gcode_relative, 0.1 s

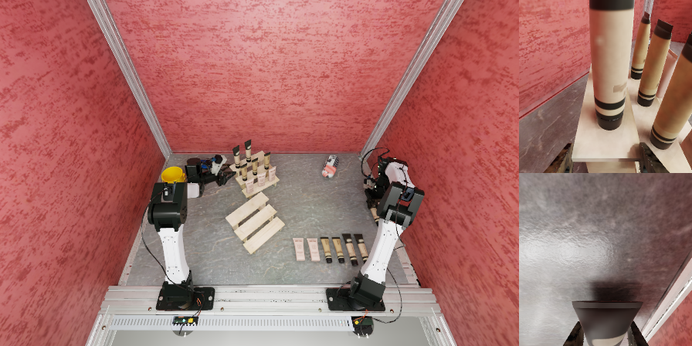R 387 -505 18, -25 -1 -97, 7 -100 0, 34. L 525 179 118, 54 -81 -20, -83 -55 0, 51. Camera -120 50 894, 63 -1 -78, 0 -100 1

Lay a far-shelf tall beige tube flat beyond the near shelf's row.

T1 G91 G1 X0.0 Y0.0 Z0.0 A0.0 B0.0 C0.0 S47.8
T2 G91 G1 X0.0 Y0.0 Z0.0 A0.0 B0.0 C0.0 S43.3
